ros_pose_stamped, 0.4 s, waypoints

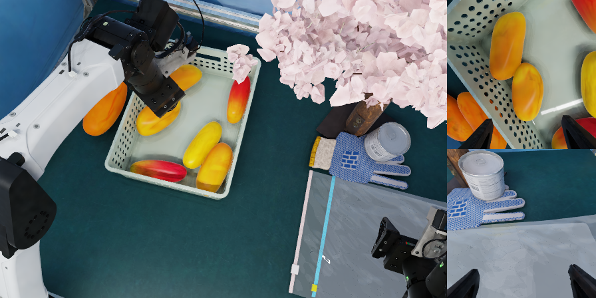R 371 -309 59, 81 1 -59, 1 -100 -1, 92. L 473 251 125, 25 6 -97, -45 -88 -17, 74. Camera 161 6 762, 35 11 -93, 31 -95 0
right_pose: {position: {x: 0.3714, y: -0.3092, z: 0.0592}, orientation: {x: -0.890, y: 0.000, z: -0.455, w: 0.005}}
right_gripper: {position: 0.0917}
left_pose: {position: {x: 0.4733, y: 0.2507, z: 0.1254}, orientation: {x: -0.961, y: 0.242, z: -0.116, w: 0.060}}
left_gripper: {position: 0.0740}

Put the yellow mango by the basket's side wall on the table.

right_gripper: {position: 0.0918}
left_pose: {position: {x: 0.4827, y: 0.2505, z: 0.0301}, orientation: {x: -0.966, y: 0.228, z: -0.105, w: 0.061}}
left_gripper: {position: 0.0717}
